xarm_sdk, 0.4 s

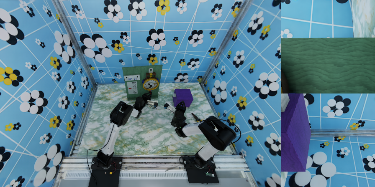R 363 -239 172, 88 -47 0, 0 -1 100, 28. L 525 -12 94, 82 -57 -3, -2 1 -100, 29. Camera -129 66 893, 64 1 -77, 0 -100 -2
right.set_servo_cartesian([363.3, -239.1, 171.5, 90.2, -0.4, 62.2])
right.set_gripper_position(259)
left.set_servo_cartesian([525.4, -12.3, 93.6, -91.4, -0.1, -125.0])
left.set_gripper_position(263)

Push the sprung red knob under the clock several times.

right.set_servo_cartesian([363.3, -239.0, 171.3, 90.2, -0.3, 62.2])
right.set_gripper_position(266)
left.set_servo_cartesian([519.2, -7.1, 53.9, -97.6, -1.0, -124.9])
left.set_gripper_position(251)
